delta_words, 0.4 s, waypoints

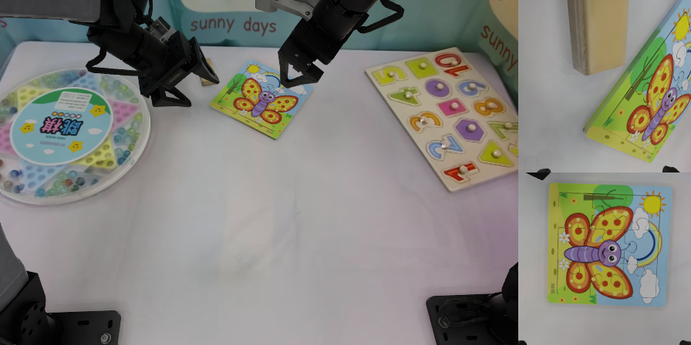R 77 406 444, -32 93 18, 50 0 87, 91. L -92 482 452, 59 79 14, 76 -61 23, 66. Camera 533, 3 86 51, 100 -3 0

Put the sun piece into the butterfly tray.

R right 7 up 7 near 4 cw 1 open 1 L left 21 up 58 near 2 tipaway 3 cw 1 tipright 2 open 26
